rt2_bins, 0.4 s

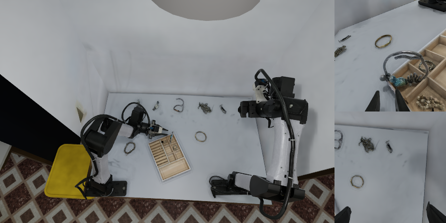R 274 -349 307, 48 3 -88, 3 -100 -2, 92. L 279 15 46, -12 -95 -28, -93 20 -29, 17. Camera -92 3 980, 47 0 -88, -1 -100 -1

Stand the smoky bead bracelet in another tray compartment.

0 128 128 128 128 128 128 0 128 132 139 127 127 128 209
